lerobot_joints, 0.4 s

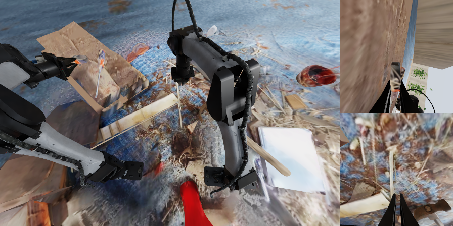R joints 27 139 128 -79 0 17, 420 -20 55, 0 0 -100, 16 -99 0, 10. L joints 45 116 88 -19 55 -48, 448 482 159, 85 -31 -43, 40 -14 90, 18. Camera 56 1 554, 37 5 -93, 6 -100 -3
{"right_j1.pos": 26.7, "right_j2.pos": 139.0, "right_j3.pos": 127.6, "right_j4.pos": -78.9, "right_j5.pos": 0.1, "right_j6.pos": 17.4, "right_grip.pos": 10, "left_j1.pos": 45.1, "left_j2.pos": 116.2, "left_j3.pos": 87.5, "left_j4.pos": -19.1, "left_j5.pos": 54.9, "left_j6.pos": -48.3, "left_grip.pos": 19}

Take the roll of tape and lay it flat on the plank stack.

{"right_j1.pos": 26.7, "right_j2.pos": 139.0, "right_j3.pos": 127.6, "right_j4.pos": -78.8, "right_j5.pos": 0.1, "right_j6.pos": 17.4, "right_grip.pos": 11, "left_j1.pos": 45.4, "left_j2.pos": 116.1, "left_j3.pos": 87.1, "left_j4.pos": -19.5, "left_j5.pos": 55.2, "left_j6.pos": -47.6, "left_grip.pos": 43}
